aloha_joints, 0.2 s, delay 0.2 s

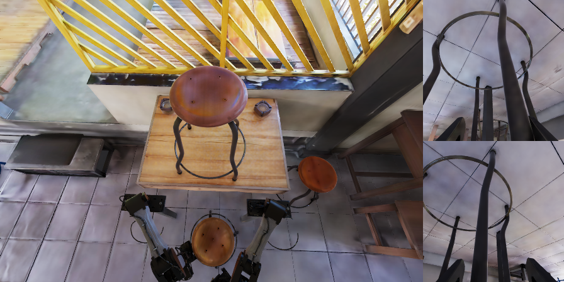R joints 154 204 144 -35 18 -68, -346 -80 -394, 22 24 -95, -67 74 3, 66. L joints -145 190 94 5 -18 92, -217 92 -400, 20 -24 -95, 84 53 4, 66. Camera -119 -40 942, 46 3 -89, 4 -100 -1
[-2.535, 3.309, 1.636, 0.082, -0.320, 1.597, 0.72, 2.687, 3.563, 2.521, -0.608, 0.312, -1.190, 0.72]

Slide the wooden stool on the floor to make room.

[-2.534, 3.292, 1.617, 0.094, -0.315, 1.602, 0.72, 2.686, 3.557, 2.517, -0.620, 0.316, -1.183, 0.72]
